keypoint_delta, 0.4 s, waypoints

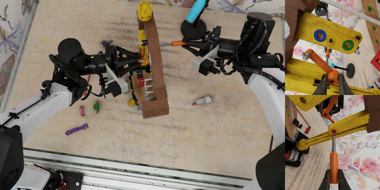R 128 530 300, -93 21 29, -6 -89 45, 14. L -17 535 248, 99 4 13, 1 94 -33, 19. Camera 764, -1 97 25, 100 1 0

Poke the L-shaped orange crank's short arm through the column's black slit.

R500500500499488506501512494 L507494502501479508501515494
